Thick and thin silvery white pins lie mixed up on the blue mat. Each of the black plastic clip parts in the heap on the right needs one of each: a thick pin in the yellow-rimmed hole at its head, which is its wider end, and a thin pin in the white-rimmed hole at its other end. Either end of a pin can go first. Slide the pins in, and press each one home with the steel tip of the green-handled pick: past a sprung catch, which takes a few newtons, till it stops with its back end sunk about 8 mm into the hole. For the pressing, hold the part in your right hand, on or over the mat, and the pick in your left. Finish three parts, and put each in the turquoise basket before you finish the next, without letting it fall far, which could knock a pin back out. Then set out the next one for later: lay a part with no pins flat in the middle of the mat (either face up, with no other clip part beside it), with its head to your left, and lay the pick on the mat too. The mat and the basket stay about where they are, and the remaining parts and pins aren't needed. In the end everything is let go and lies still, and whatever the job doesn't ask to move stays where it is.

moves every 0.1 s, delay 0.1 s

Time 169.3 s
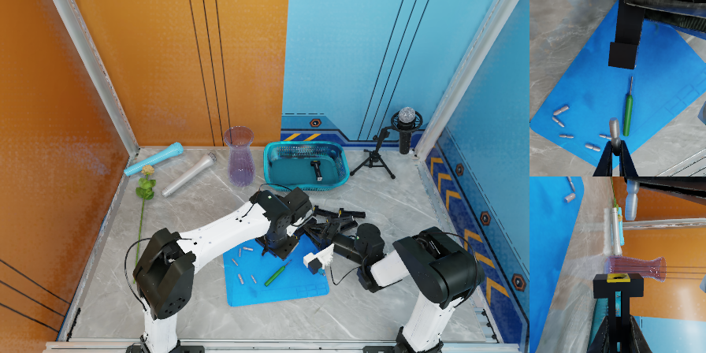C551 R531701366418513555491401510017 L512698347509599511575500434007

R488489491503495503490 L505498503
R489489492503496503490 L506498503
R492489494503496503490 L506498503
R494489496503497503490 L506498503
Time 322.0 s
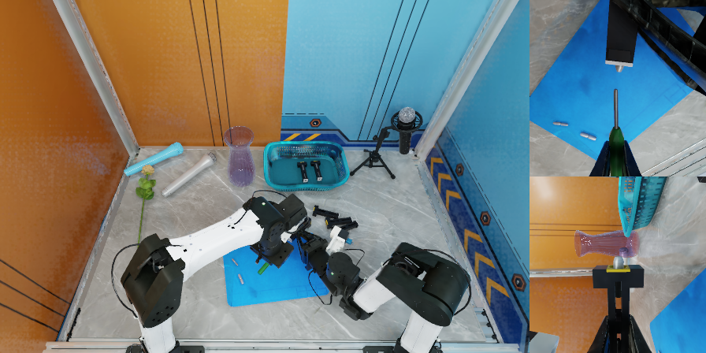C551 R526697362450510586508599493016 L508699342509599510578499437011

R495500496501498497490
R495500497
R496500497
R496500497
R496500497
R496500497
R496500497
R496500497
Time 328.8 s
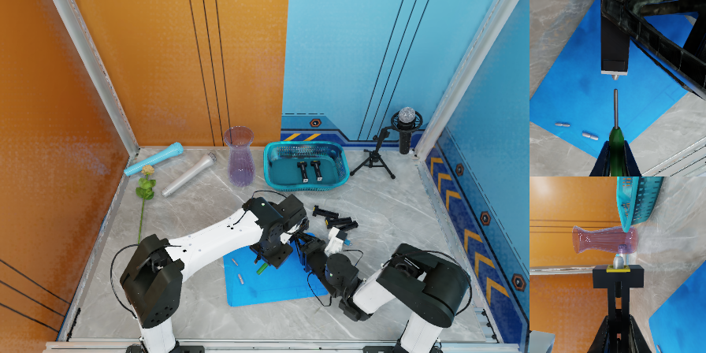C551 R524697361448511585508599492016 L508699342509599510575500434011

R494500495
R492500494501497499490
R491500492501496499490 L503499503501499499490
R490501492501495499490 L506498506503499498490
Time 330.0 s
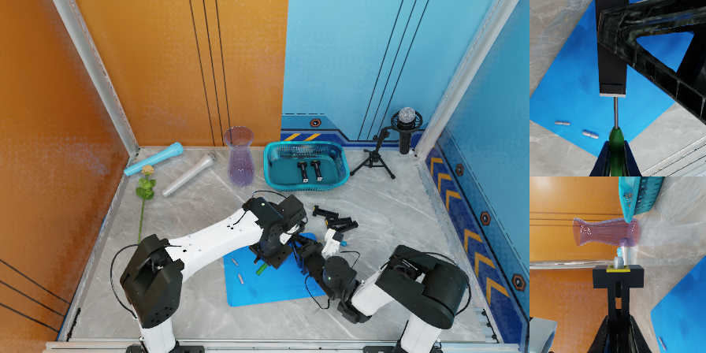C551 R521697359445510583508599493016 L507699341508599509575500434011

R477502479500486499490 L526488525511499488490
R475502478500485499490 L528487527512499487490
R474502477500484499490 L530486529513499486490
R473502476500483499490 L532485531514498485490
R473502476500483499490 L532485531514498485490
R473502476500483499490 L532485531514499485490
R473502476500483499490 L532485531514499485490
R473502476500483499490 L532485531514499485490
R473502476500483499490 L532485531514499485490
R473502476500483499490 L532485531514498485490
R473502476500483499490 L532485531514498485490
R473502476500483499490 L532485531514498485490
R478502481500486499490 L524489523510499489490
R484502485500489499490 L516492515507499493490
R491502492500494499490 L510496509504499496490
R497502497500497499490 L504499503501499498490
R500501500501499499490 L502500501500499499490
R504502503500501499490 L502500501
R507501506500502499490 L501500502
R508501507500502499490 L501500502
R510502508500503500490 L501500502
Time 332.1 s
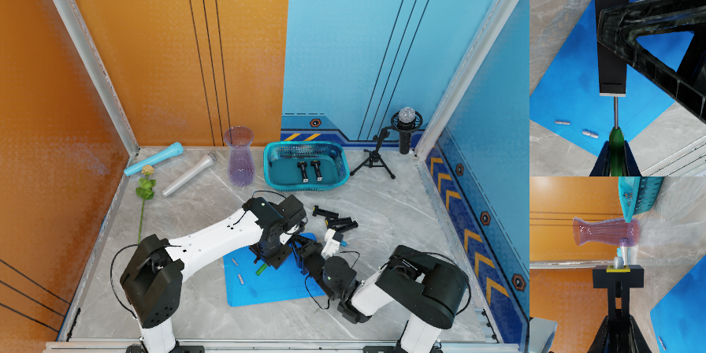C551 R521697358445510583508599493016 L507699341508599509575500434011

R510502508500504500490
R509502507499503500490
R510503507499504499490
R510504507499504499490
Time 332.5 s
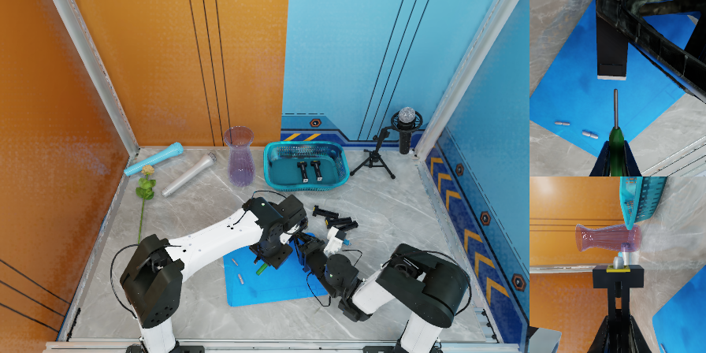C551 R524696361448509585507600493016 L507699341508599509575500434011

R507504505499503499490
R505504504
R504504503
R504504503
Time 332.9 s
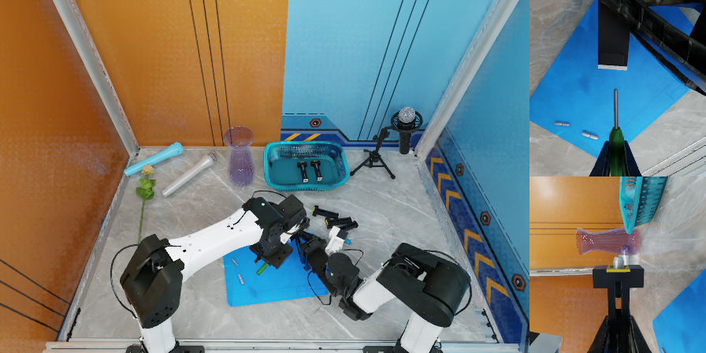C551 R525696362449509585506600493016 L507699341509599509575499434011

R504504502
R504504502
R504504502
R504504502
R504504502
R503504502
R502504501
R502504501
R502504501
R502504501
R501504500
R501504500
R501504500
R501503500
R501504500
R501504500
R501503500
R501504500
R501504500
R501503500
R501503500
R501503500
R501504500
R501503500
R501503500
R499503498499499499490 L499500499500499500490
R496503496 L500500499500498500490
R495503495499498500490 L500500499500497500490
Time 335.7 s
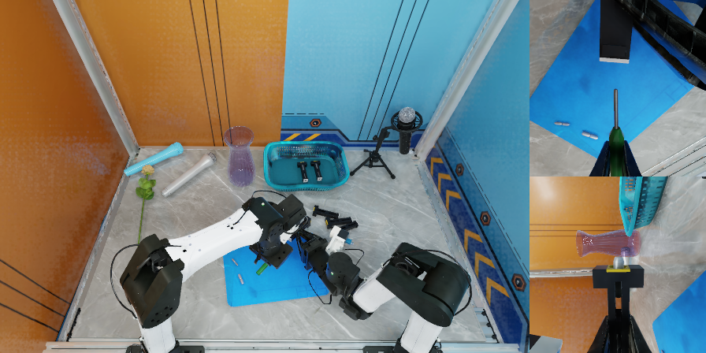C551 R525696362450509586506600493016 L507699341509599509576499434011

R493503494
R492503493499497500490
R491503492499497500490
R493502494
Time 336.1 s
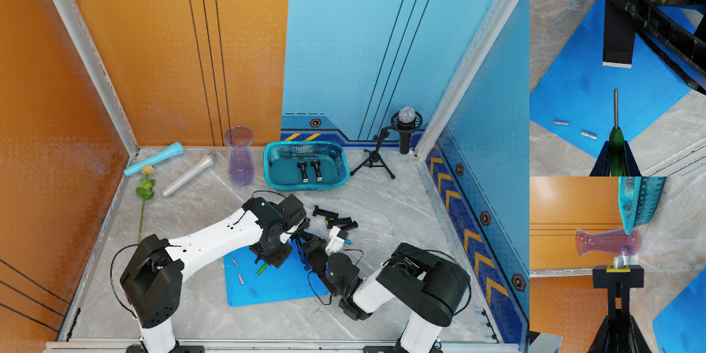C551 R525697362449510585506600493016 L507699342509599509577499436011

R495502495
R496502496
R497502496
R496502496
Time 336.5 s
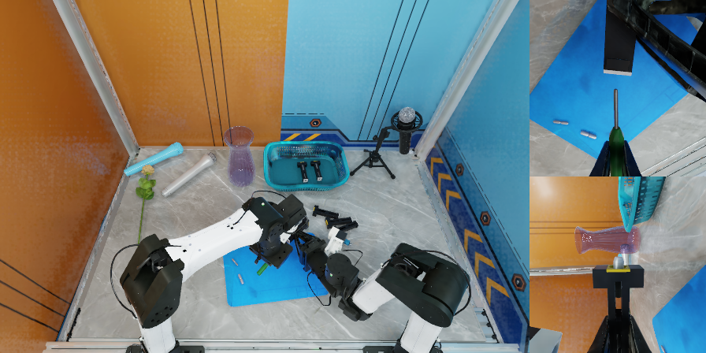C551 R524697361448510585506600492016 L507699341509599509577499437011

R497502496
R496502496
R497502497
R497502497
R497502497
R497502497
R497502497
R497502497
R497502497
R499502498
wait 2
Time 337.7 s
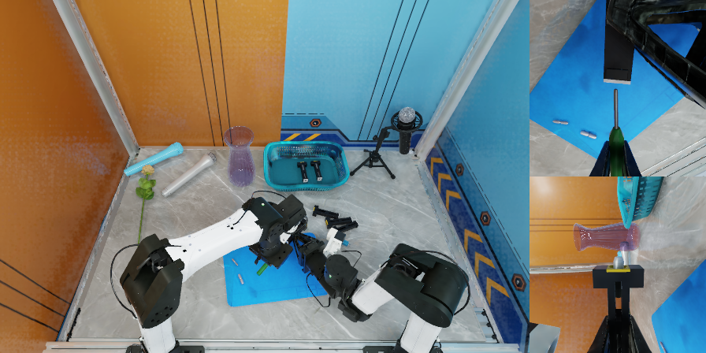C551 R523697360447510584506600492016 L507699341509599509577499437011

hold
L500500500500502500490
L500500500500503500490
R498501498499499500490 L500500500500503500490
R496500496
R494501494499498500490
R494500494500497500490
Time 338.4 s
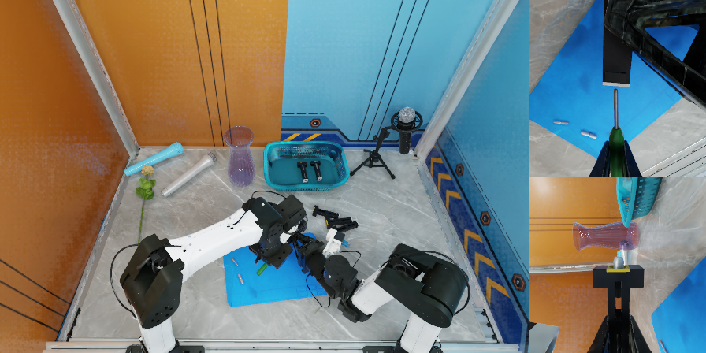C551 R522697359446510584506599492016 L507699341509599509577499436011

R493499494500497501490 L503498503501502499490
R492499493500496501490 L505498506503502498490
R489499491500494501490 L508496508504501497490
R487498489500493501490 L510496510505501496490
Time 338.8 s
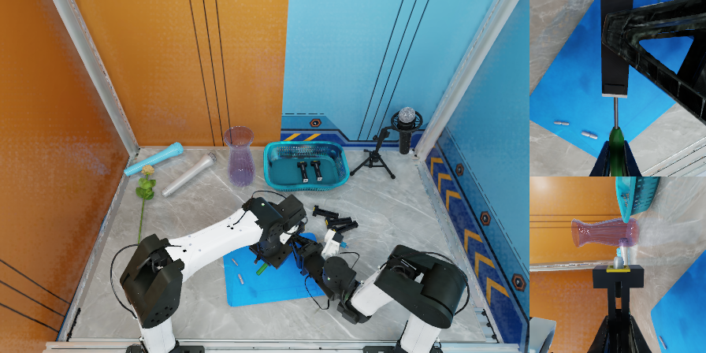C551 R521698358445511583506599491016 L507699341508599509576499435011

R486498489500492501490 L512495512505500495490
R485498488500491501490 L513494514506500494490
R483498485500490501490 L516493515507500493490
R480498483500488501490 L518492517508500492490
R479498482500487501490 L521490520509500491490
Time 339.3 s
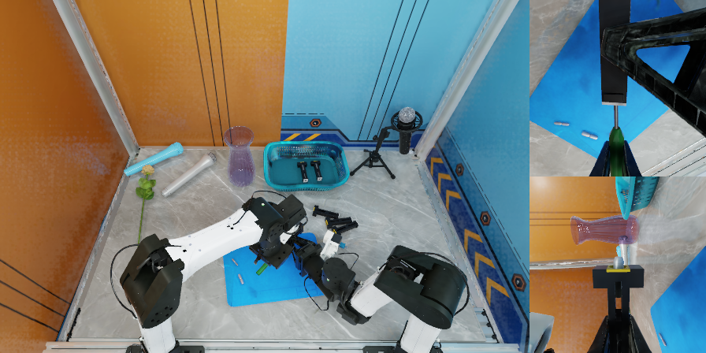C551 R520698357445511583506599491016 L507699341509599509576499435011

R478497481500486501490 L523489523510500490490
R477497480500485502490 L524488524511500489490
R475497479500485502490 L527487526512500488490
R474497477500484502490 L529486528513499487490
R473496476500483502490 L530485530514499486490
R473496477500483502490 L530485530514499486490
R473496477500483502490 L531485530514499486490
R474497477500483502490 L531485530514499486490
R473496477500483502490 L531485530514499486490
R473496477500483502490 L531485530514499486490
R473496477500483502490 L531485530514499486490
R473496477500483502490 L531485530514499486490
R473496477500483502490 L531485530514499486490
R482497484500488501490 L523489522510500489490
R490497491500492501490 L516492515507500493490
R501497501501498500490 L510495509504500496490
R512498511501503500490 L505498504502500498490
R518498516501506499490 L501499500500500500490
R527498523502500499490
